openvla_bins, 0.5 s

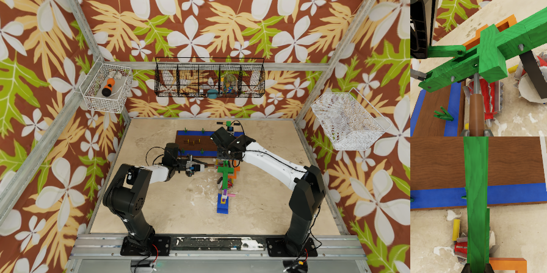R 106 77 853, 3 10 99, 100 7 -4, 9. L 0 140 864, 95 6 32, -5 100 -5, 12. Camera 874, 1 -63 -78

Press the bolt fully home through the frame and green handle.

128 128 128 127 128 128 0 128 128 128 128 128 128 0
